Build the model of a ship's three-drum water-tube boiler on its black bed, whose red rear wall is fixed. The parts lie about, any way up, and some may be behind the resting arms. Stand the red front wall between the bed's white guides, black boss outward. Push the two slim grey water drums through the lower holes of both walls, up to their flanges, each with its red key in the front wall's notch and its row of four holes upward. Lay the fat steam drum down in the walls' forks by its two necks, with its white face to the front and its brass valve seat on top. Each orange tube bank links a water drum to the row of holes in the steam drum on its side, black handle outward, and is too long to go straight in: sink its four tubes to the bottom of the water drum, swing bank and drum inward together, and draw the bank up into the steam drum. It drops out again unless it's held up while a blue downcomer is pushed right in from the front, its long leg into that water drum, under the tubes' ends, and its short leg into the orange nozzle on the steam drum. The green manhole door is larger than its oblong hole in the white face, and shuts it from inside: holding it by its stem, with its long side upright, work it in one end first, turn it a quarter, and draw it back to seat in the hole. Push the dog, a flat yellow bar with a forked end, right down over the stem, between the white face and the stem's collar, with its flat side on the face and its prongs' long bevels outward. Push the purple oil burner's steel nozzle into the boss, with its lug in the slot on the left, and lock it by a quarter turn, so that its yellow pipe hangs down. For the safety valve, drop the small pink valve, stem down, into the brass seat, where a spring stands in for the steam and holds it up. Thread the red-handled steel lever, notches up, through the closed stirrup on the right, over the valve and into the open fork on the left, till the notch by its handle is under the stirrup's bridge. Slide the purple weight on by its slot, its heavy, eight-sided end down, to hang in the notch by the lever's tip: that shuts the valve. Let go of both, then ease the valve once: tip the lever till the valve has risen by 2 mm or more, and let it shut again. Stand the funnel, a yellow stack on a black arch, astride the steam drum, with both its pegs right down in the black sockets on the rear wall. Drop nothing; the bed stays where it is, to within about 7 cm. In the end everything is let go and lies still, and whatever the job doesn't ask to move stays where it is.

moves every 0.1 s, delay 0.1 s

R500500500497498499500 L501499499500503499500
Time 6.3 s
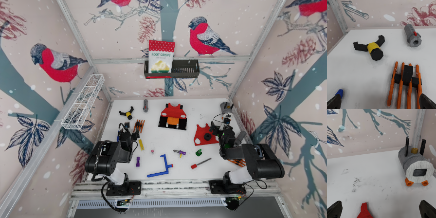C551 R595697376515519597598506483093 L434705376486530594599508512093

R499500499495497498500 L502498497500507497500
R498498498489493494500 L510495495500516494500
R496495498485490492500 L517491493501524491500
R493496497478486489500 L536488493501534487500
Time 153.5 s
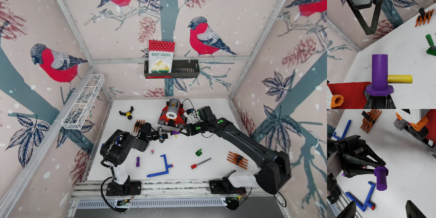C551 R526677350434570526572549549060 L512694357597514520508560420014

L498494504503498498490
L498494503503499498490
L498494503503499499490
L499495503
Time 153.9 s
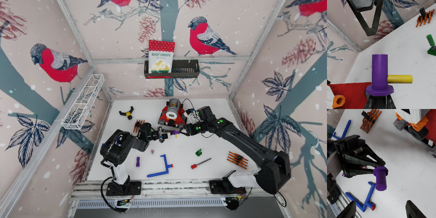C551 R526678350434570526572549549060 L512693357597513521509561421014

L499496502
L499496502
L499496502
L499496502
L499496502
L499496502
L499496502
L500496501
L500497501
L500497500
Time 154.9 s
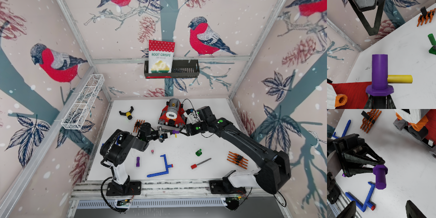C551 R526678350434570526572549549060 L512693357597513521509561421014

L500497500
L500497500
L500497500
L500497500
L500497500
L500497500
R495505502499500501500 L500498500
R489511504 L500498500
R484517505498501501500
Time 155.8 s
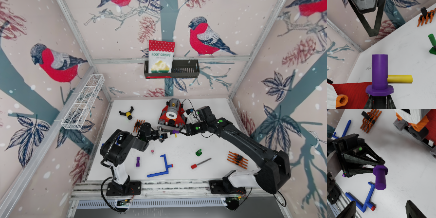C551 R525678351434570526572549549060 L512693358597513521509562422014

R482520505
R485521505
R488522505
R490520505
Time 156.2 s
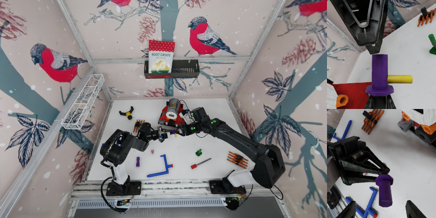C551 R519682353433570525571551549060 L512693358597513521509562422014

R492518504
R496514502
R500511500
R502509498
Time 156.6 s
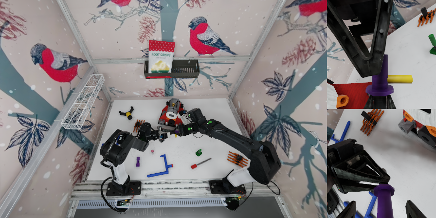C551 R516685354433569526571551549060 L512693358597512521509562422014

R502509497
R503510496
R503510496498501498500
R503510496498501498500
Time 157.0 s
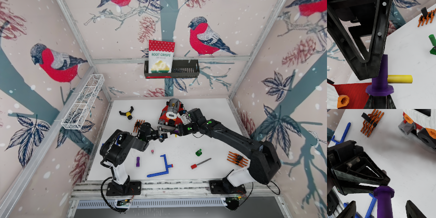C551 R516685355433569527571551549060 L512692358597512522509562422014

R503510496498501498500
R503509496
R504509497
R504509497
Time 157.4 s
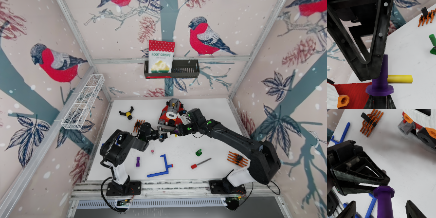C551 R516685355433569527572550548060 L512692358597512522510562422014

R504509497
R504509496
R504509496
R503508497
R503506498
R503506498
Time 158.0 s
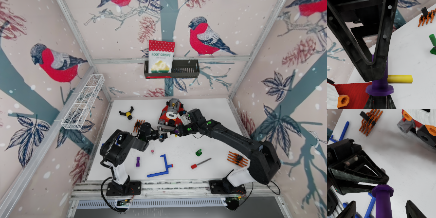C551 R516686354433570527572550548060 L512692358597512522510562422014

R503506498
R503506498
R503506498
R502505498
R502503499
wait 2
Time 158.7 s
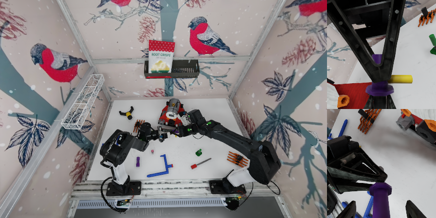C551 R517687354434570526572550547060 L512692358597512522510562422014

hold
R501500500500500500460
R501500500500500500460
R501500500500500500465
R500500500500500500486
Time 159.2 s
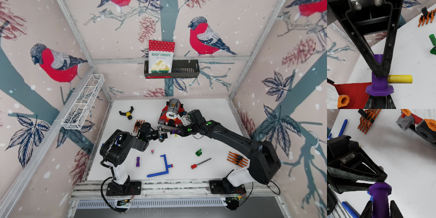C551 R517687354434571526572550547019 L512692358597512522510562422014

R500500500500500500489
R500500500500500500489
R500500500500500500490
hold
hold
